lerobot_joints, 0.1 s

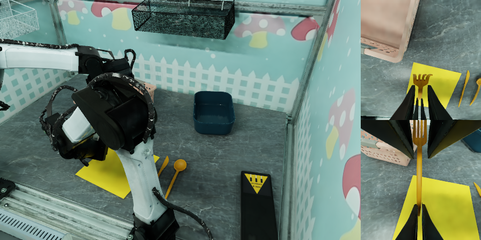R joints 72 100 54 -18 45 56, 226 5 67, 77 7 -64, 9 -100 -1, 6. L joints -48 117 104 -68 -9 -51, 313 9 118, 23 0 -97, 9 -100 2, 24. Camera -298 -460 656, 76 28 -59, 35 -94 0
{"right_j1.pos": 72.2, "right_j2.pos": 100.4, "right_j3.pos": 54.3, "right_j4.pos": -18.2, "right_j5.pos": 44.9, "right_j6.pos": 56.3, "right_grip.pos": 7, "left_j1.pos": -47.6, "left_j2.pos": 117.2, "left_j3.pos": 104.3, "left_j4.pos": -68.1, "left_j5.pos": -9.5, "left_j6.pos": -51.4, "left_grip.pos": 27}

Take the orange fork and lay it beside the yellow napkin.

{"right_j1.pos": 72.2, "right_j2.pos": 100.3, "right_j3.pos": 53.9, "right_j4.pos": -17.7, "right_j5.pos": 44.7, "right_j6.pos": 55.8, "right_grip.pos": 0, "left_j1.pos": -47.6, "left_j2.pos": 118.4, "left_j3.pos": 103.8, "left_j4.pos": -67.7, "left_j5.pos": -9.7, "left_j6.pos": -51.4, "left_grip.pos": 0}
